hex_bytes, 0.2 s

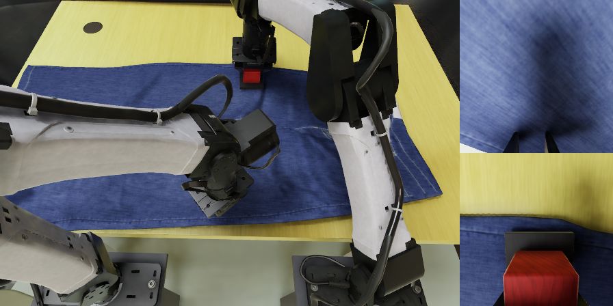R 55 506 557, 1 96 29, 100 -1 -2, 43. L -9 528 206, 8 99 7, 78 -11 62, 21. Camera 558, 0 86 52, 100 0 0

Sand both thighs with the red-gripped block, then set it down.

73E81F8017E97B17F7FFF800800800800800800C85
